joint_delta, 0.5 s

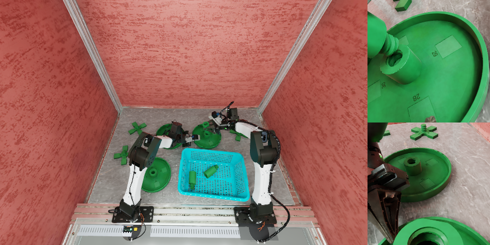R joints 8 127 90 -13 -65 -45, 482 -91 113, 16 93 -34, 98 -18 -4, 40. L joints -27 128 74 16 42 56, 429 -27 34, 23 -86 -46, -91 -3 -41, 1. Camera -110 55 878, 63 0 -77, 0 -100 0

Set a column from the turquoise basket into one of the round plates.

R504503490519503508460 L499506497481489496501
